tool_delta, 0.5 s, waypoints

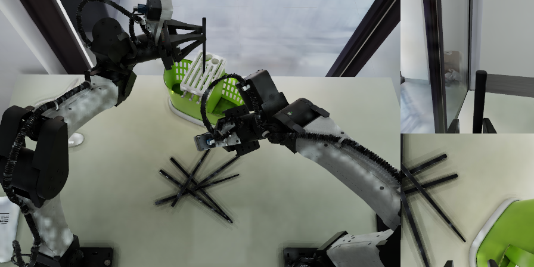R 49 673 295, -56 81 18, -30 -40 86, 28. L 2 519 465, 97 -15 18, 18 -3 -98, 20. Camera 840, 1 91 41, 100 -1 0

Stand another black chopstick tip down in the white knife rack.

R507452591542463439501 L520532372517465501501
